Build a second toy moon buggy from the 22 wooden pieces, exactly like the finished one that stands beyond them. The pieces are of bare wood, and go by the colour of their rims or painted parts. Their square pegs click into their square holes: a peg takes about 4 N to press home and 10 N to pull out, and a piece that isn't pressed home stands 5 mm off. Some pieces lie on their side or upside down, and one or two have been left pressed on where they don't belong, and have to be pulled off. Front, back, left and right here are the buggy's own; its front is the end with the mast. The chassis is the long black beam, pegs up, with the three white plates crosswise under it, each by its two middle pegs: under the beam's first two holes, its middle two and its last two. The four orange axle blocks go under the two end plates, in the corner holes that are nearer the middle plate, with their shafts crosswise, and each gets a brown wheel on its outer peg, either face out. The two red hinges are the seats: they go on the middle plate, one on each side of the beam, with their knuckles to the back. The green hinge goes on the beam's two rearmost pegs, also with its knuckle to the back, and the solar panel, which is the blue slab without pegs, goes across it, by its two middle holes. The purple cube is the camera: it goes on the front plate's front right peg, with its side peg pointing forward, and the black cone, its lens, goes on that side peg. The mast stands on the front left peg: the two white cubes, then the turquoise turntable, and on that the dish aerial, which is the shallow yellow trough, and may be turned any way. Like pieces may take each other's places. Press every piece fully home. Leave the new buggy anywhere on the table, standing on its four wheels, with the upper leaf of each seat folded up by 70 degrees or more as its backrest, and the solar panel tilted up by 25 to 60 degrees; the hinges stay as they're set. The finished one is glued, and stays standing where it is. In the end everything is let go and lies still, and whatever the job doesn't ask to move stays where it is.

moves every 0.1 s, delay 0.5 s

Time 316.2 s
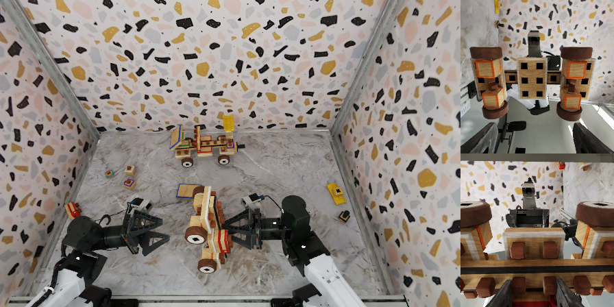C550 R488664322401511502510598485045 L448661322599496511495401515076

R512545488498492463490
R510538489499492464490
R506528489500493465490
R504521490500494465490
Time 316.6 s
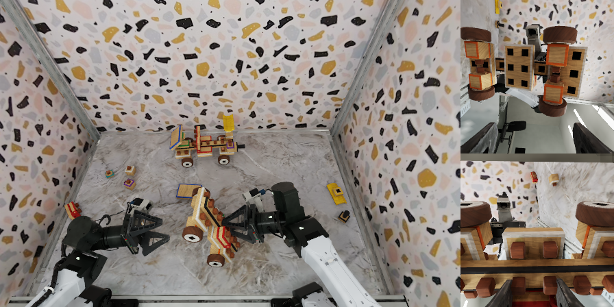C550 R489672327408539505538592489045 L448661322599496511495401515076

R501516491499496465490
R500513491499498465490
R499511490498500465490
R501511490498501466490
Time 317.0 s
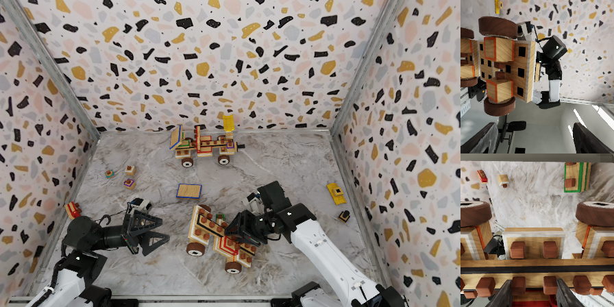C550 R491686326429570501570571493045 L448661322599496511495401515076

R503510490498502467490
R506510490498503469490
R508510490498503472490
R510510489498503474490
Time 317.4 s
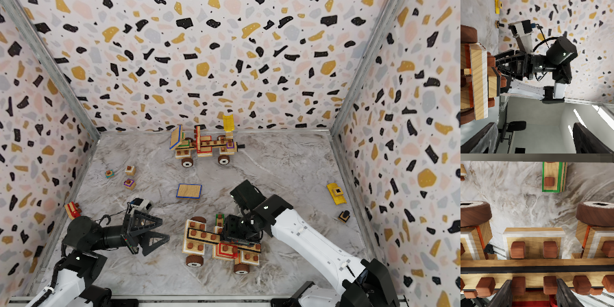C550 R488690324455589500589545502045 L448661322599496511495401515076

R512513490497503478490
R513515490497503481490
R515515490497503485490
R516513491497502488490
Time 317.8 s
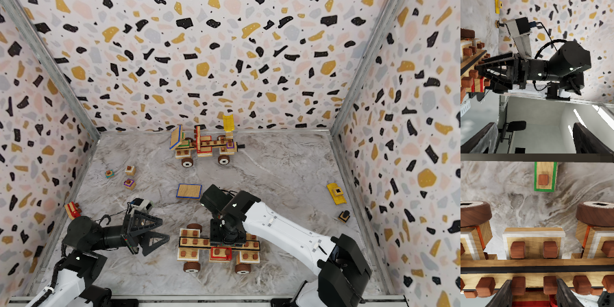C550 R483694324479598501598521504045 L448661322599496511495401515076

R516510491497502490490
R516510490496502490490
R517512489495502489490
R518514488495501489490
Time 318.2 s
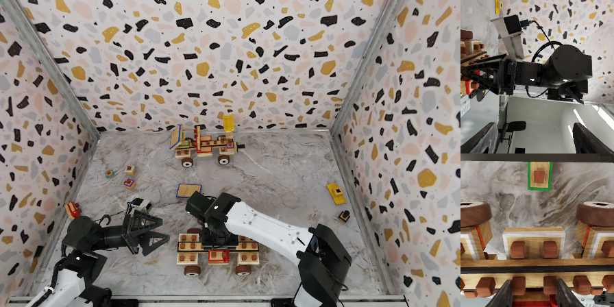C550 R482698323491600502600509503045 L448661322599496511495401515076

R518516488495501489490
R518516488495501489490
R517514488495501489490
R517514488495501490490
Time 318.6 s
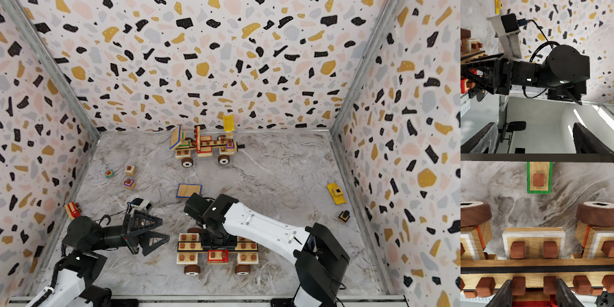C550 R481699324490599504600510503045 L448661322599496511495401515076

R517514488495501489490
R518514487495501489490
R517511488495501489490
R517510488495501490490
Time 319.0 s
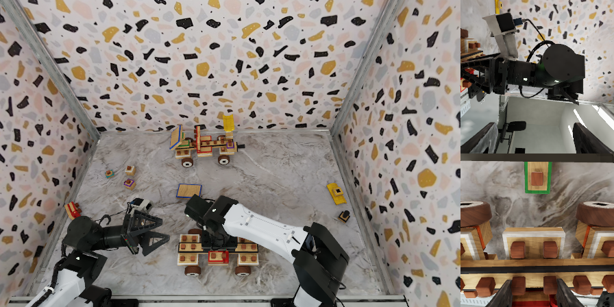C550 R481701324491600503600509502045 L448661322599496511495401515076

R517510488495501490490
R517510488495500490490
R517510488495501489490
R517509488495501490490
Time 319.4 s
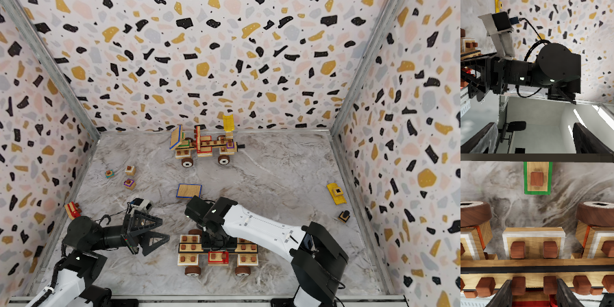C550 R481702324491600503600509502045 L448661322599496511495401515076

R515508488495501491490
R511507490495501494490
R507505490495500496490
R503503491495500498490
R501502493496500500490
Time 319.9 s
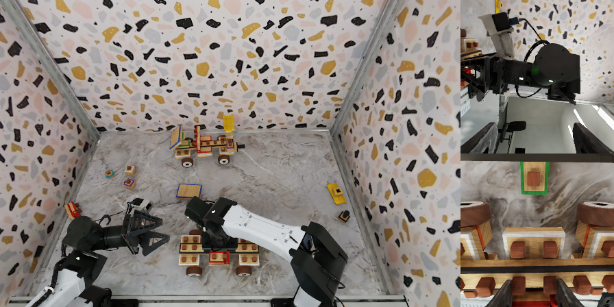C550 R483703324495600504600505502045 L448661322599496511495401515076

R500502494497500500490
R500501497498500500490 L500503512499496502500
R501500500500500500490 L501505523497491504500
R501499500500500500516 L500515544494481512500
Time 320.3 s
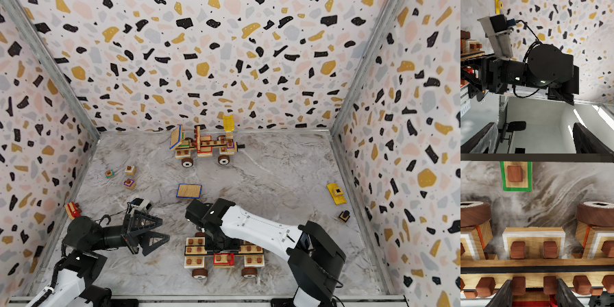C550 R485704323500600503600500502045 L448661322599496511495401515076

R501499500500499500516 L498520561493474519500
R501490500500499500514 L490533565493471531500
R501478504 L482550562492471540500
R500457505 L471562545490476548500
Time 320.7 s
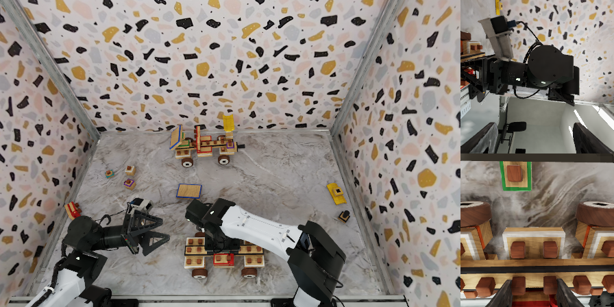C550 R485704323500600503600500501045 L448663323599498514496401516076

R499437506503498500500 L464565529490482552500
R497437505505483499500 L455560513489490555500
R501448501506469497500 L450555501488496557500
R504467497505456494500 L448544491487503555500
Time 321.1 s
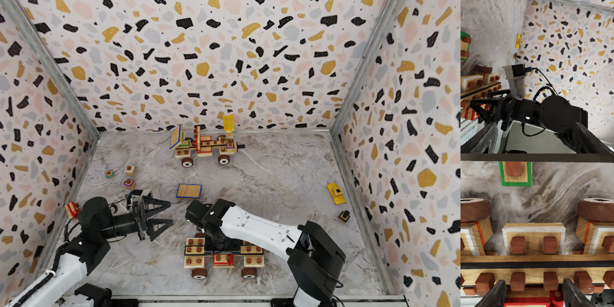C550 R485704322500600501600500500059 L448671342590523538513404526076

R503477498506450493500 L447536483487507552500
R500481501507447494467 L451524480487509544500
R497482504509445496467 L456516479487510538500
R496483505509445497484 L466508482489508528500
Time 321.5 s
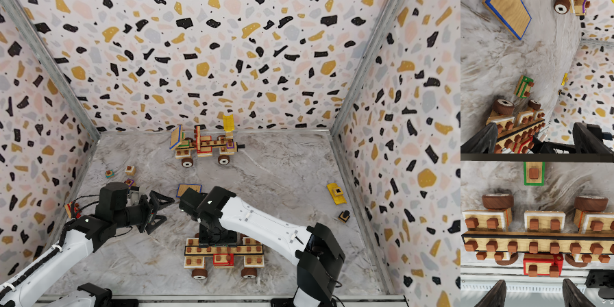C550 R482687321496600501599504511059 L439689350560567544553426540076

R495484506510444497500 L474504486491507521500
R494485507509444497500 L482501490494504514500
R494486507509444496500 L489499494496502508500
R494489508508448496500 L494497497498501505500
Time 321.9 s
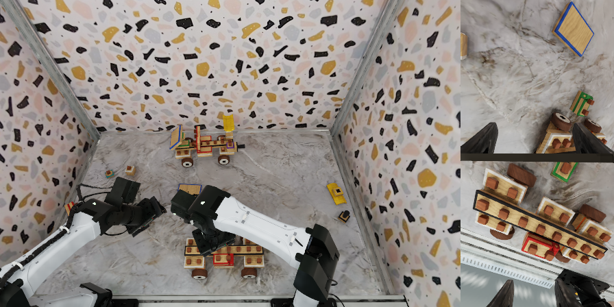C550 R481683316501600499583500555027 L426698346526591532583462541076

R495491508507452496500 L497496499498500503500
R497500509505463493500 L498496500
R499508511503473491500 L499496500
R501511512503483490500 L499497500
